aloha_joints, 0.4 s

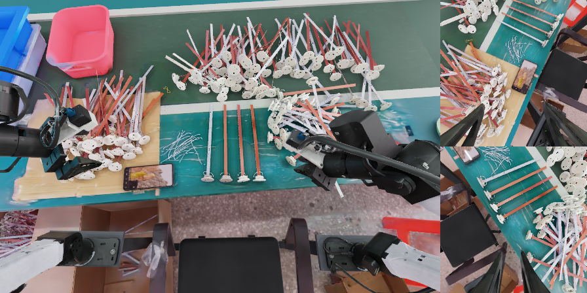R joints 38 71 63 -55 -8 -21, 216 -197 175, 26 40 -88, 87 -49 4, 26. L joints -1 71 73 -76 27 55, 239 321 218, 25 -46 -85, -86 -50 1, 91. Camera 49 3 708, 37 1 -93, 2 -100 0
[-0.019, 1.234, 1.281, -1.330, 0.473, 0.959, 0.99, 0.665, 1.246, 1.106, -0.962, -0.145, -0.366, 0.28]

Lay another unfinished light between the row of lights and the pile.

[-0.019, 1.234, 1.281, -1.330, 0.473, 0.959, 1.00, 0.641, 1.215, 1.156, -0.996, -0.162, -0.280, 0.29]
